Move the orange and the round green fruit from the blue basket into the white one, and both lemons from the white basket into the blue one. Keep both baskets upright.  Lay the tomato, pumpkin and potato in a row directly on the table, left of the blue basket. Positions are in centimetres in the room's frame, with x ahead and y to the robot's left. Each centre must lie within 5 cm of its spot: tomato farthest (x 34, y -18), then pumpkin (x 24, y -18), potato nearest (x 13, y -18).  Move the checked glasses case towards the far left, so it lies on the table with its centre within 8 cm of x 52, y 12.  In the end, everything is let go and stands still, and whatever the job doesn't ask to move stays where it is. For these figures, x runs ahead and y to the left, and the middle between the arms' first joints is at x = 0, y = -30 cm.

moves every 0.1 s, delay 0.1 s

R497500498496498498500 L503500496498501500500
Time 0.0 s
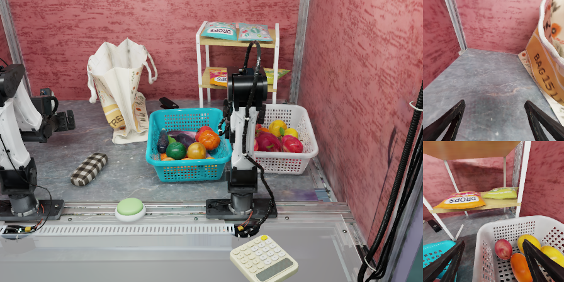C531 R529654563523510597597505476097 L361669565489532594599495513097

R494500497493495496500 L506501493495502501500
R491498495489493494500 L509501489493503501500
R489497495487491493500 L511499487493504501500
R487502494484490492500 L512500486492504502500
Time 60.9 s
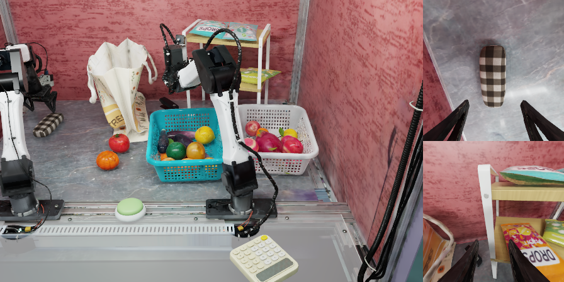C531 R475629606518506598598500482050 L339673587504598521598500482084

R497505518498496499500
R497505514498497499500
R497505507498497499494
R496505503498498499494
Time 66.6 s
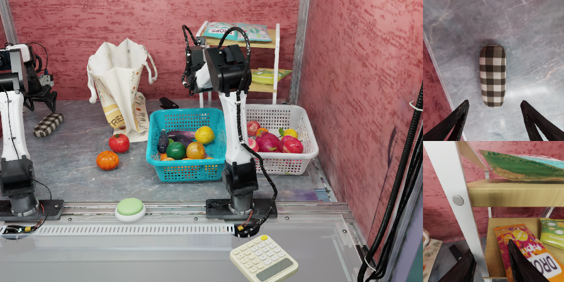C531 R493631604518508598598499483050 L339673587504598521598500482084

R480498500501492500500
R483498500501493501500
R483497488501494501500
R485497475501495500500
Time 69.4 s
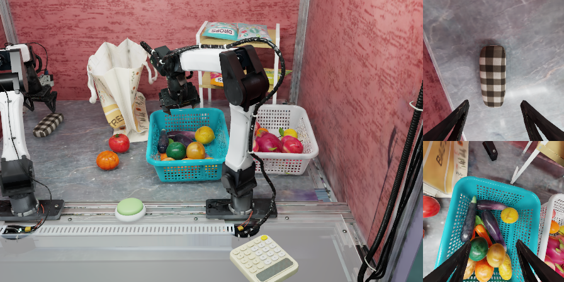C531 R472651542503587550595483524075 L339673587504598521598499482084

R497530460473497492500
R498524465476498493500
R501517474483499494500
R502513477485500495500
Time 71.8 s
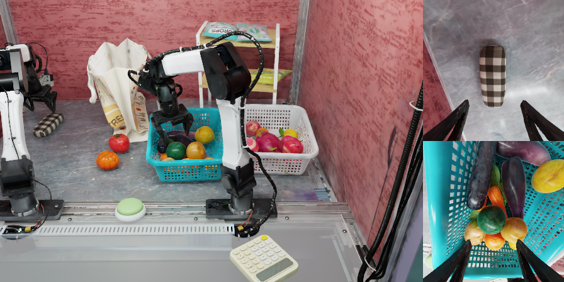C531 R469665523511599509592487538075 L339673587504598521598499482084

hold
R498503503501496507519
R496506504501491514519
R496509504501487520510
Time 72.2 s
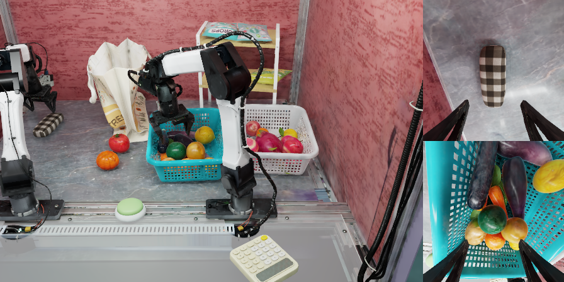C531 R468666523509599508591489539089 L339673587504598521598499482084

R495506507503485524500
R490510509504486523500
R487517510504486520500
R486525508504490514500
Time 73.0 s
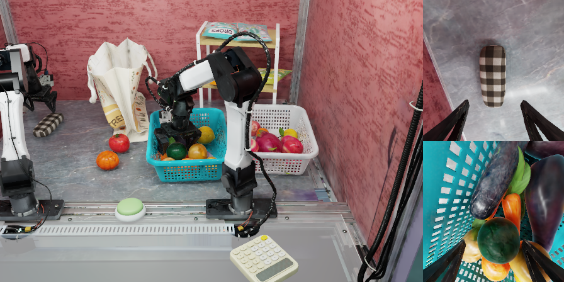C531 R467679524483598508584510553094 L339673587504598521598499482084

R498516504502499503500
R500512501
R501509499
R502507498499500501495
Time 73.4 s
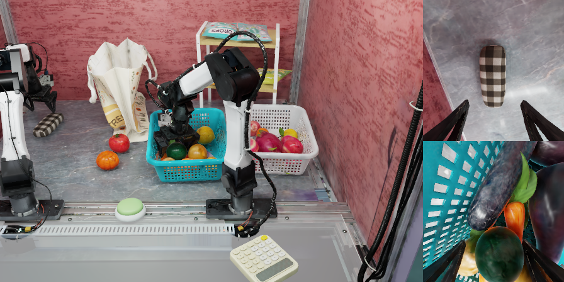C531 R466682526480597511583511555094 L339673587504598521598499482084

R503507498499500500495
R503507498499500500490
R503507498499500500490
R503506497498500500490
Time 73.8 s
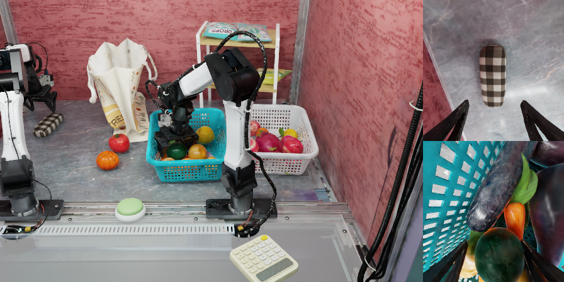C531 R466682526480597511583511555084 L339673587504598521598499482084

R503504497498500500490
R502503496498500500490
R501503495498500500490
R500502495498499500490
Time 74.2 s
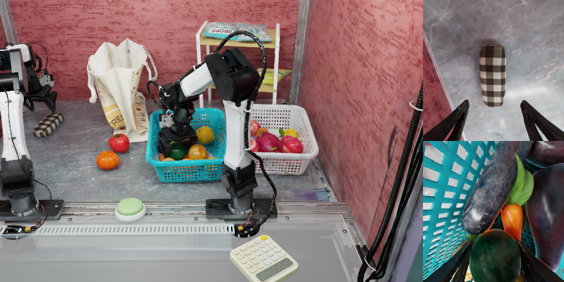C531 R467683526480597511583511554069 L339673587504598521598499482084

R500501496498500500490
R500501497498500500490
R500501497498500500490
R500500497499500500490
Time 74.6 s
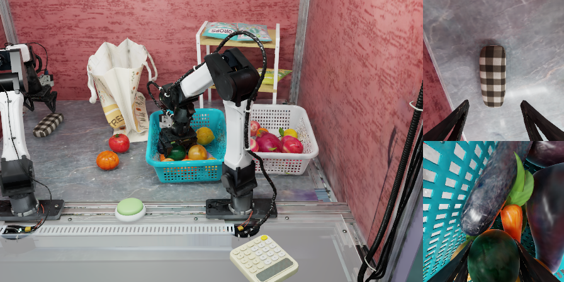C531 R467683526480597511583511554064 L339673587504598521598499482084

R500500498499500500495
R501500498499500500495
R501491499499500500495
R500483499500500500505
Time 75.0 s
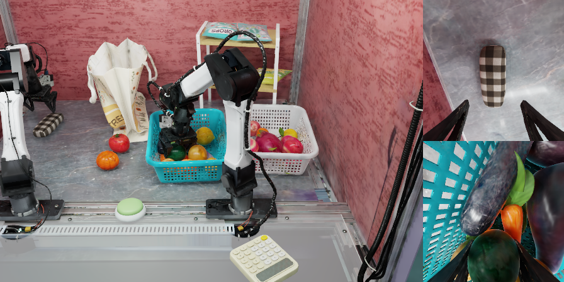C531 R467683526479597510583512554064 L339673587504598521598499482084

R500466500
R499451503
R497437508504500501500
R497431510507500502500
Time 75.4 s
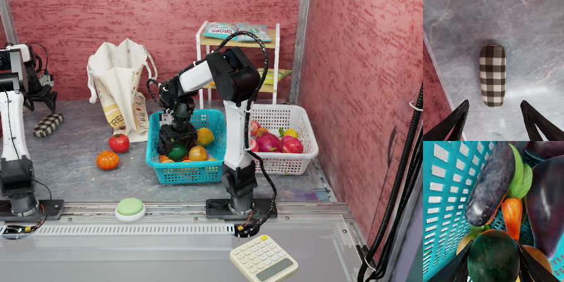C531 R467677523482598504583514554064 L339673587504598521598499482084

R499448508506500501500
R502469504505500500500
R503484504505500500500
R501487507506500501500
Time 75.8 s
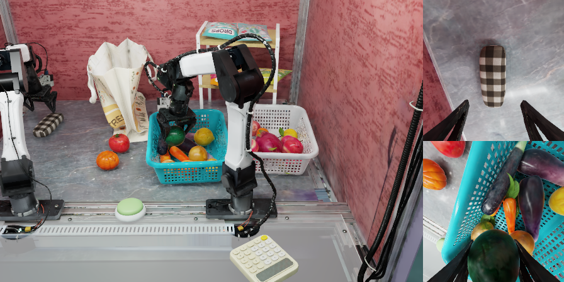C531 R467666523481598504583514554064 L339673587504598521598499482084

R498486511508500502500
R497486511508500502500
R497486511508500502500
R498488512507500502500
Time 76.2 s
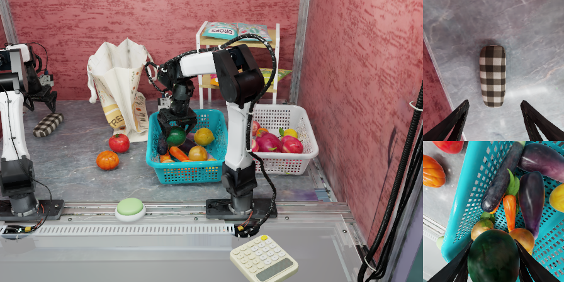C531 R467665523481598504583514553064 L339673587504598521598499482084

R498492510506500501500
R498497507504500501500
R499500504
R499500502
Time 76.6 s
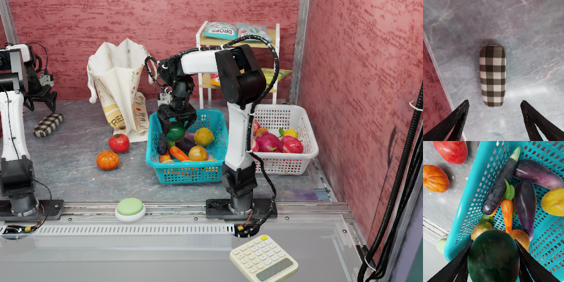C531 R467662525480598509583512554064 L339673587504598521598499482084

hold
hold
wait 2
R511491504501494497500
R520481509503488494500
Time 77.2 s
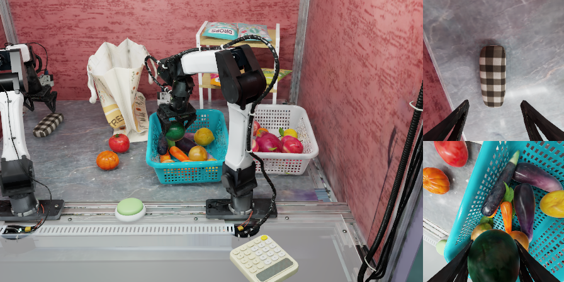C531 R467662526480597510583512555064 L339673587504598521598499482084

R532479514504486493500
R540484516504485493500
R532495506500488493500
R532499506499488493500
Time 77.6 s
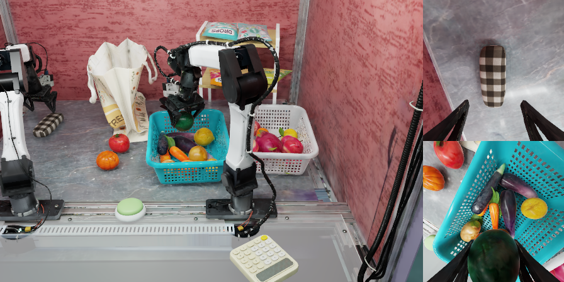C531 R475656532482597514578505563064 L339673587504598521598499482084

R532500509500488494500
R538500514501487494500
R543501516501487494500
R528501509500488495500
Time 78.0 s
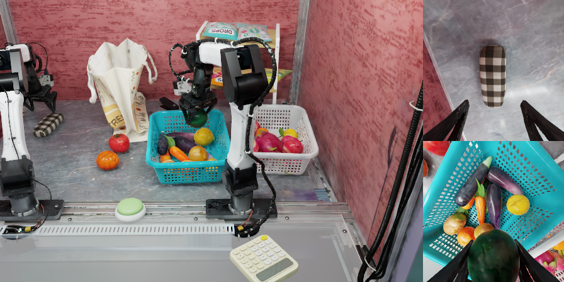C531 R486655536486598515572500569064 L339673587504598521598499482084

R526502510500487495500
R530503511500487495500
R524504509499489496500
R529506511498490495500
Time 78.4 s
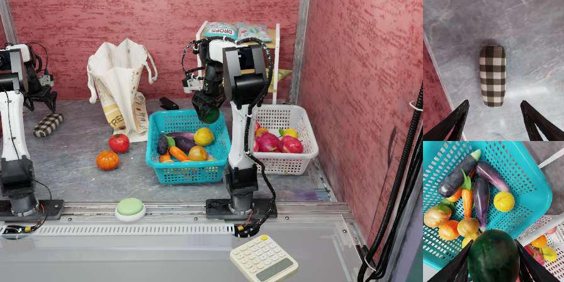C531 R496654541488598518565494576064 L339673587504598521598499482084

R530506513499488495500
R524506511498489496500
R529506512499489495500
R530506515499487495500
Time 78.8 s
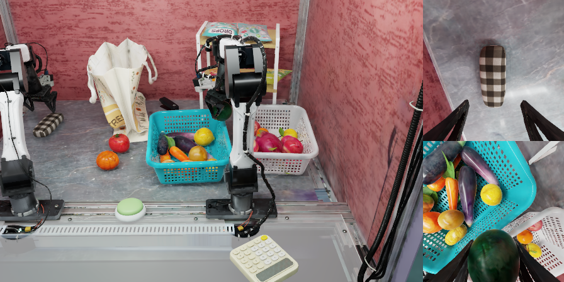C531 R506654545491598520559489580064 L339673587504598521598499482084

R526506513499489496500
R531506515500489496500
R532506516500488496500
R529505516500488496500
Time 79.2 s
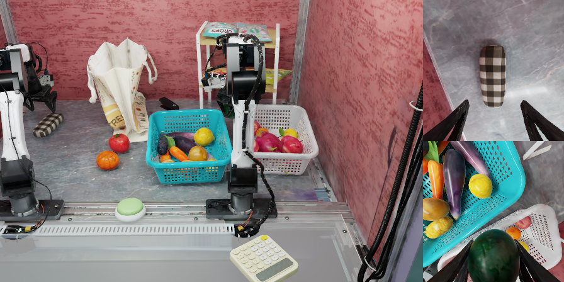C531 R515654549493598521550485585064 L339673587504598521598499482084

R532506518500488496500
R532507518500487496500
R532507518500487496500
R534507519500487496500
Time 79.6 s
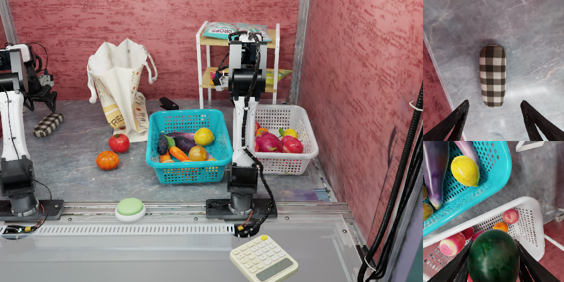C531 R527654555496597523541480589064 L339673587504598521598499482084

R534507519500486497500
R536507520501486497500
R537511520501485497500
R536514520501485497500
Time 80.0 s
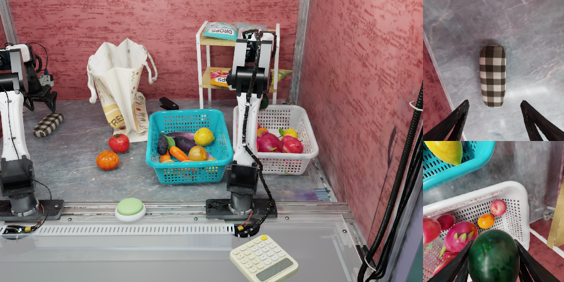C531 R540654561500596526531475592064 L339673587504598521598499482084

R535517521501484497500
R522514515500488499500
R519522514500489499500
R517529513501489499500
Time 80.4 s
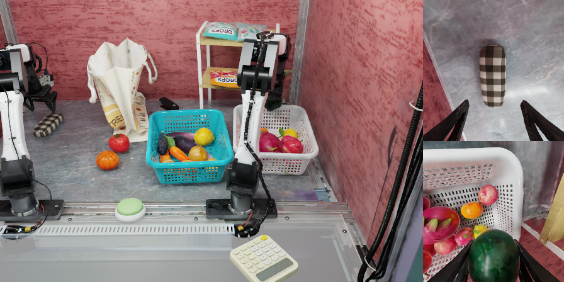C531 R551657567502596529519472594064 L339673587504598521598499482084

R521535515501489499500
R518547511500493501500
R510552506498495502500
R502552503497497503500
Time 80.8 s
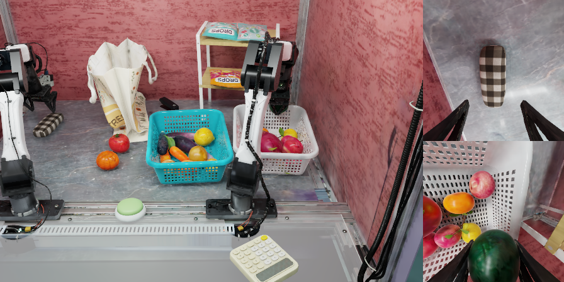C531 R558664570502595531510469594064 L339673587504598521598499482084

R499538504498498503500
R499532504499499503500
R498530502499499503500
R496532499498499504500
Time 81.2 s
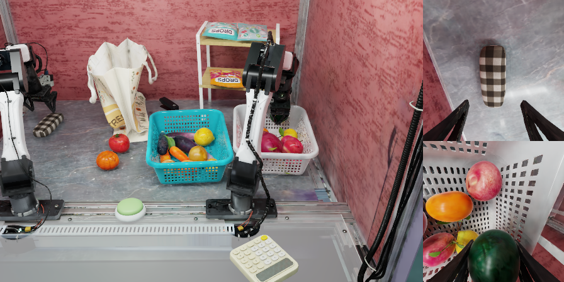C531 R559673572502595532508468595064 L339673587504598521598499482084

R496532497497500504500
R496530497497500504500
R496524497497500504500
R496523497497500504500
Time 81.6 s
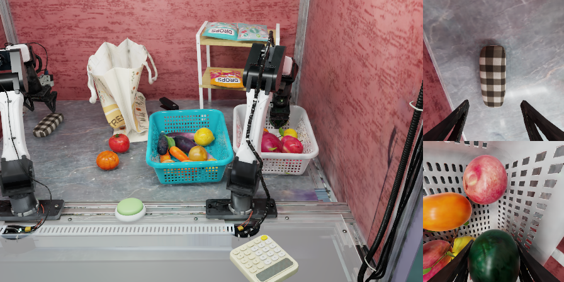C531 R559677572502595532507468594064 L339673587504598521598499482084

R495523496496500504500
R495526495496500504500
R495528494496500504500
R494526494496500504500
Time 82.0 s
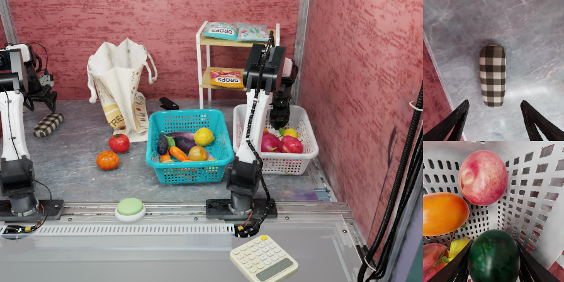C531 R559679573503594533507467594064 L339673587504598521598499482084

R495522494496500504514
R495518495496500504510
R495517495496500504506
R495517495496500504500
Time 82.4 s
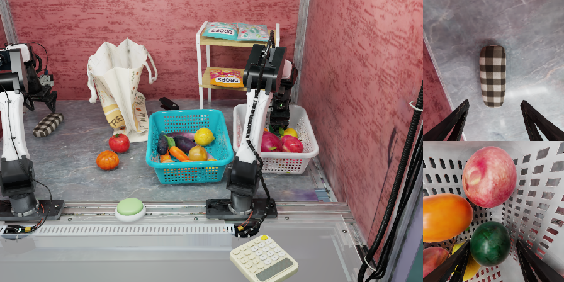C531 R559681572503594533507467594075 L339673587504598521598499482085

R495517495496500504500
R495515496497500504500
R496510496498500503500
R498504498
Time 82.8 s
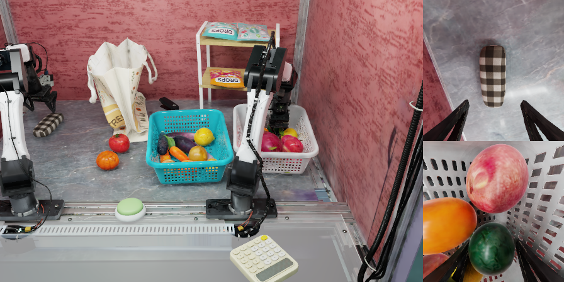C531 R558684572500595530508470595075 L339673587504598521598499482085

hold
hold
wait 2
R500486495
R501472490
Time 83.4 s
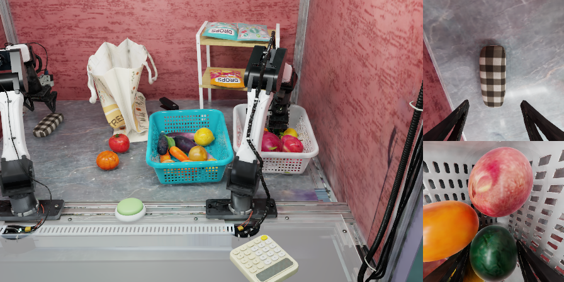C531 R558685571499595530508470595075 L339673587504598521598499482085

R502459486
R504445486500501499500
R508444489498502499500
R510453489494504499500
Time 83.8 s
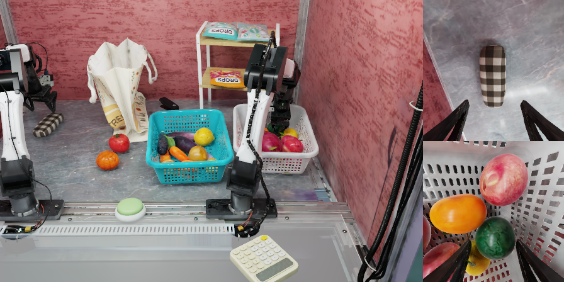C531 R559678568498596528510473596075 L339673587504598521598499482085

R512469485490505500495
R513484480486505501495
R511497479486505501492
R511504480486504501495
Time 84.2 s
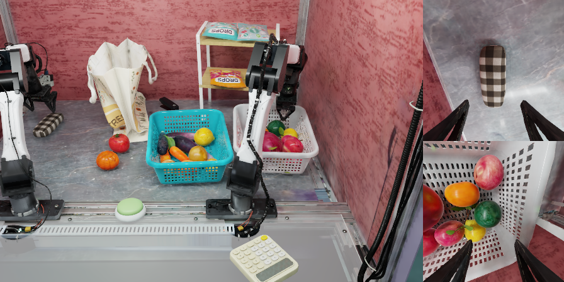C531 R564667568499597525513475596069 L339673587504598521598499482085

R509504482488503500500
R509500487491503500500
R509499488492503499500
R509499488493502499500
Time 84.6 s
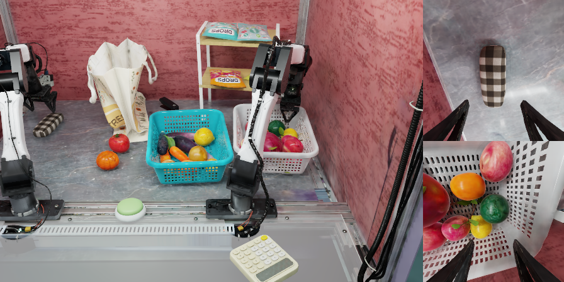C531 R567668565498599517517484597065 L339673587504598521598499482085

R509500489493502499500
R509500490493502499500
R507499492494501499500
R504499492495501499500
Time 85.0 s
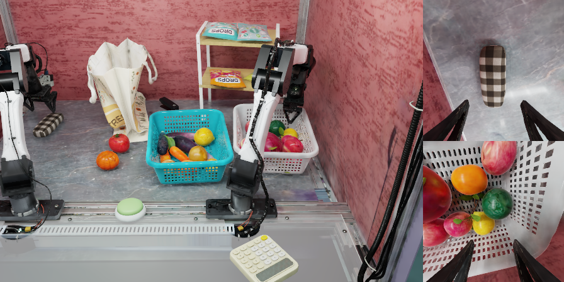C531 R569669564498599513519487597065 L339673587504598521598499482085

R501498493496500499500
R501498493497500498500
R501497494497500498500
R501497494497500498500
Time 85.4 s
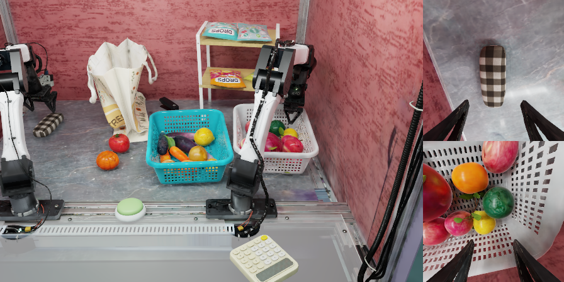C531 R570669564498599512519489597065 L339673587504598521598499482085

R501497495
R500497497
R500497499
hold
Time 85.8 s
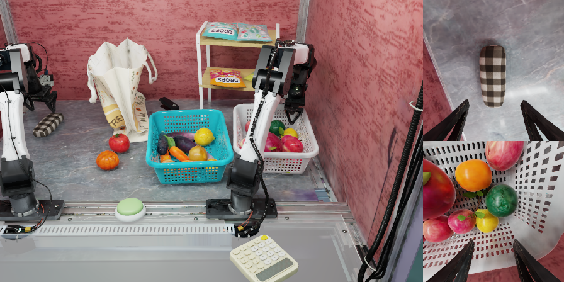C531 R570669562499600509520491598065 L339673587504598521598499482085

R499498501
R499498501
R500498501
R500498501
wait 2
R501510501501501497500
R502521501501502495500
R502533501501502495500
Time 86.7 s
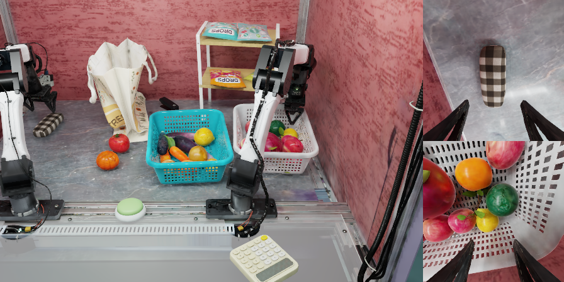C531 R570670562500600508520492598065 L339673587504598521598499482085

R502536504502502495500
R503532508504501496500
R503530509505501496500
R503526507504501497500
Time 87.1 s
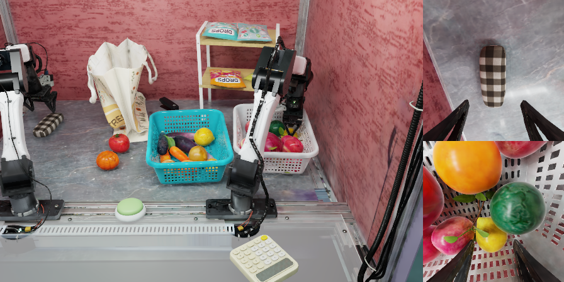C531 R570682560502600507520493598065 L339673587504598521598499482085

R502525506503501498500
R501519505
R500518503
R499516502
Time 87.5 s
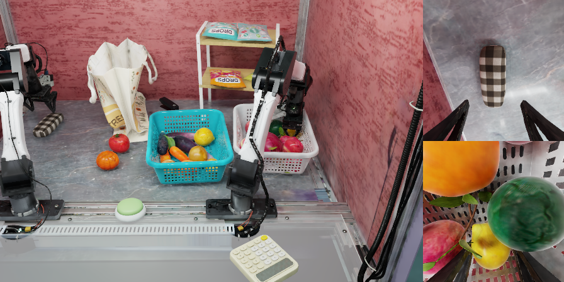C531 R571686562505599510520489597065 L339673587504598521598499482085

R498514500
R497513499499500501495
R497513499498501501495
R497513498498501501490
